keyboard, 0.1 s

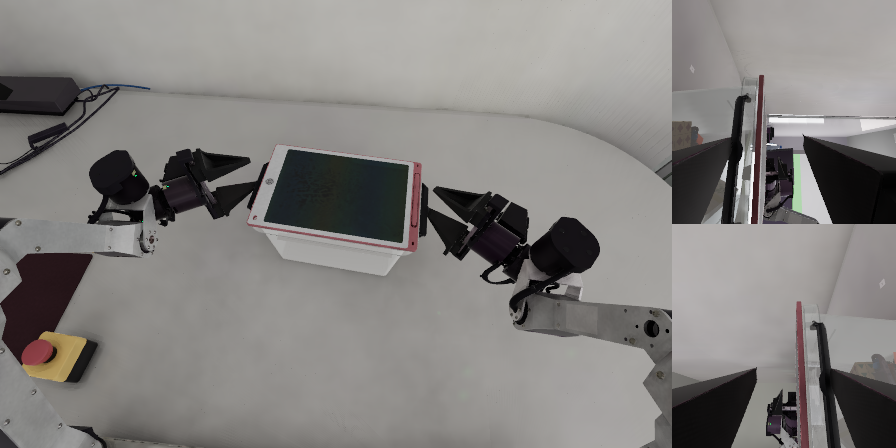R 168 443 306, -71 1 70, 0 100 -1, 60. L -158 441 367, 92 1 40, 0 -100 2, 61. Camera 635, 0 86 51, 100 0 0

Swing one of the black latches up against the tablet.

R> a1 r3 L> r3 x1
